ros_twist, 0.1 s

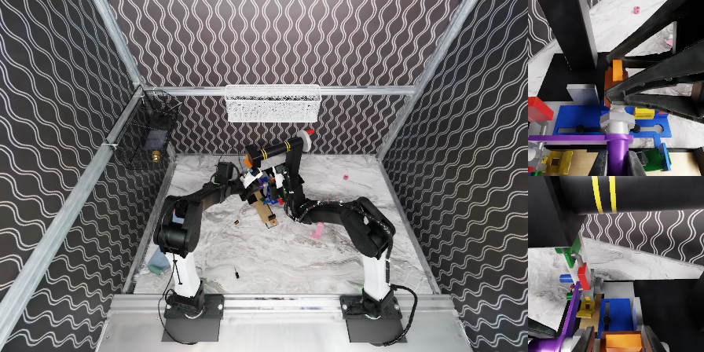R 464 27 142, 86 43 -29, 44 -90 -4, 36. L 439 93 124, 39 -76 -51, -90 -44 -4, 16. Camera -125 62 900, 63 0 -78, 0 -100 0

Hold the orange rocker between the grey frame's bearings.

right_twist: {linear: {x: 0.000, y: 0.000, z: 0.000}, angular: {x: 0.00, y: 0.00, z: 0.00}}
right_gripper: {position: 0.036}
left_twist: {linear: {x: 0.002, y: -0.006, z: -0.001}, angular: {x: 0.00, y: 0.00, z: 0.00}}
left_gripper: {position: 0.000}
